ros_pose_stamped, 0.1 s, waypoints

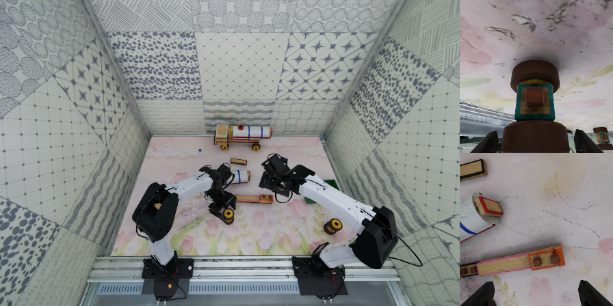R 293 -133 162, 43 3 -90, -30 -94 -18, 76. L 201 60 74, -32 -39 -87, 77 -63 0, 69. Camera -112 59 894, 63 -1 -78, -1 -100 0
right_pose: {position: {x: 0.2931, y: -0.1331, z: 0.1619}, orientation: {x: -0.961, y: 0.167, z: -0.214, w: 0.054}}
right_gripper: {position: 0.0755}
left_pose: {position: {x: 0.2011, y: 0.0600, z: 0.0743}, orientation: {x: 0.873, y: 0.413, z: -0.234, w: 0.112}}
left_gripper: {position: 0.0689}

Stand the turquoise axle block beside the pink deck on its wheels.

right_pose: {position: {x: 0.2933, y: -0.1326, z: 0.1622}, orientation: {x: -0.961, y: 0.166, z: -0.213, w: 0.054}}
right_gripper: {position: 0.0762}
left_pose: {position: {x: 0.2008, y: 0.0603, z: 0.0741}, orientation: {x: 0.875, y: 0.412, z: -0.230, w: 0.112}}
left_gripper: {position: 0.0277}
